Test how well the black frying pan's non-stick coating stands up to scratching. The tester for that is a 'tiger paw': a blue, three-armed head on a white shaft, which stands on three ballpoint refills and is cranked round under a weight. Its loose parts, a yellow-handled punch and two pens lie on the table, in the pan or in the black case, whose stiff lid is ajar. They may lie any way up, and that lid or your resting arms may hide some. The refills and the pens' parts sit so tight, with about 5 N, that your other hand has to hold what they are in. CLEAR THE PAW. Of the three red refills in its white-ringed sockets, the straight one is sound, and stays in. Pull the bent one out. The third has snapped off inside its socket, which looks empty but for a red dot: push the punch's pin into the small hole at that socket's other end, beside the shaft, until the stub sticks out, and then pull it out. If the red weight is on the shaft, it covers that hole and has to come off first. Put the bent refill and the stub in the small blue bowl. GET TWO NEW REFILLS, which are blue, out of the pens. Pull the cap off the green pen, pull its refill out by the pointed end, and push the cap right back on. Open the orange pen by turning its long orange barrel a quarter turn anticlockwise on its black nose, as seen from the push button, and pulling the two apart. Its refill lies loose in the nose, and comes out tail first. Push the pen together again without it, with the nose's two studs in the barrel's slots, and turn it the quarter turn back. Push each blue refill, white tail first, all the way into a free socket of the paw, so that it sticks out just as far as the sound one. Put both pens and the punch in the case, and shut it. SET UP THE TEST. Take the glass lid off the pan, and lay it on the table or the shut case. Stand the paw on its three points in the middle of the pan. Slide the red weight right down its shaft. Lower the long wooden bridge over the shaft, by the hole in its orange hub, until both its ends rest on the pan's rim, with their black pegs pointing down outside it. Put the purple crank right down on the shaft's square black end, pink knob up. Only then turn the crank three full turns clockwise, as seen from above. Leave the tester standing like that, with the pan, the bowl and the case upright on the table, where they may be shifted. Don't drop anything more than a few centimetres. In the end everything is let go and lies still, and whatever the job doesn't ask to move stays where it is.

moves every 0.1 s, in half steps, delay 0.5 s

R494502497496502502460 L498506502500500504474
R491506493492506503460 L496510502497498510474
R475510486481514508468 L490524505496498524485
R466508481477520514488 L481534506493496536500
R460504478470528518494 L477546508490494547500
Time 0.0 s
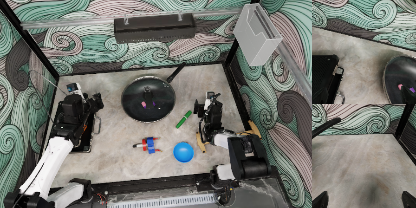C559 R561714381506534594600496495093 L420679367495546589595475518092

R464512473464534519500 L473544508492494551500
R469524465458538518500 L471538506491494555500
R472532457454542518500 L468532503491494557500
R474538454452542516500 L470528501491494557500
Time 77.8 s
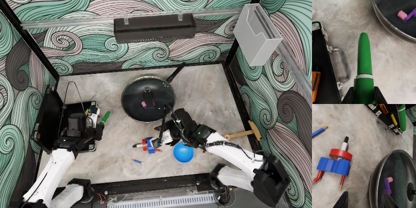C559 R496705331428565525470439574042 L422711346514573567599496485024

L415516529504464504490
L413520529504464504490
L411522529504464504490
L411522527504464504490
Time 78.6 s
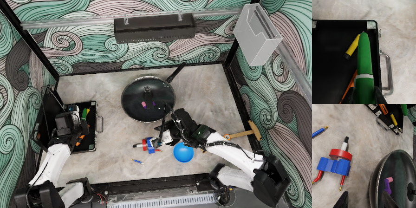C559 R496705331428565525470439574042 L398717352488571569598498519024

L440538523507474507490
L452540518506480504490
L467540511504486504490
L477532508504490504490
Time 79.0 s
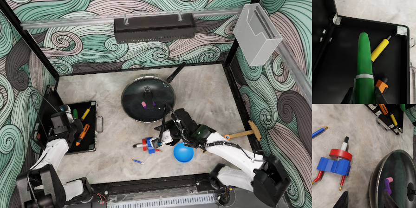C559 R496705331428565525470439574042 L386722355475571565593499537024

L485530507504494504490
L488528505
L490526503
L490520503
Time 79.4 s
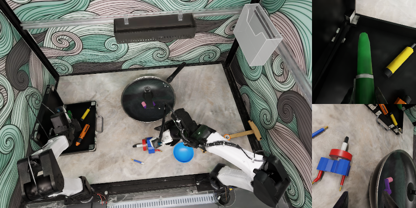C559 R496705331428565525470439574042 L379729357468570564589499546024

L490520501
L490522499
L490528497
L490524497
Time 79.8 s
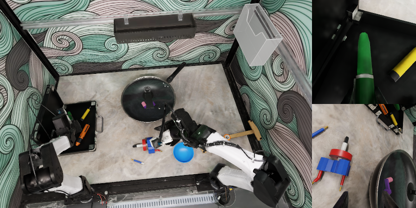C559 R496705331428565525470439574042 L379733358467569565589499546024

L490520497
L490514499
L492514497496496502514
L492516495496496500514
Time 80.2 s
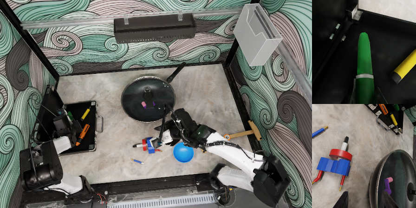C559 R496705331428565525470439574042 L379735358467568565589499546024

L492516495496496500513
L494514496
L496510496
L498504498
